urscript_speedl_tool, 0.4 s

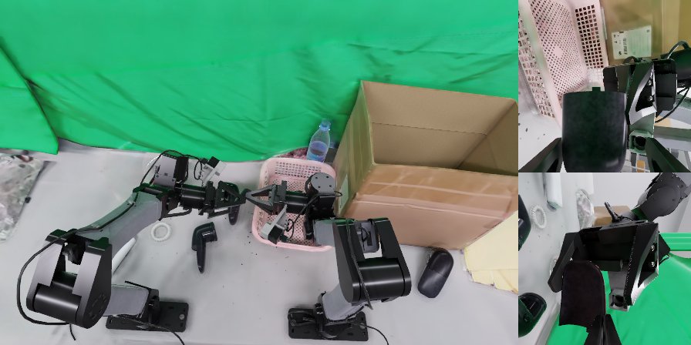R -6 694 380, -99 2 15, -1 -100 3, 3. L -43 706 365, 95 32 1, 31 -93 -19, 73. Camera 877, 2 84 55, 100 -2 0

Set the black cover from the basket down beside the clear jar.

speedl(in_tool([0.000, 0.000, 0.000, 0.00, 0.00, 0.00]), a=5) # right
rq_move(255) # right
speedl(in_tool([0.000, -0.002, 0.000, 0.00, 0.01, 0.00]), a=5) # left
rq_move(54) # left
